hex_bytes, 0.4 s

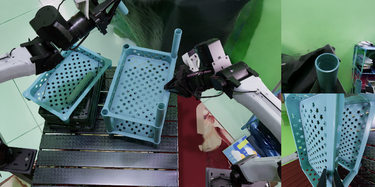R 91 777 435, -70 69 18, 67 72 -16, 11. L -63 548 581, 77 -26 59, 61 0 -79, 19. Camera 988, 0 88 47, 100 0 0

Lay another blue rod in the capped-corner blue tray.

800800800800800800FFF7947E87738286E37DBFFF
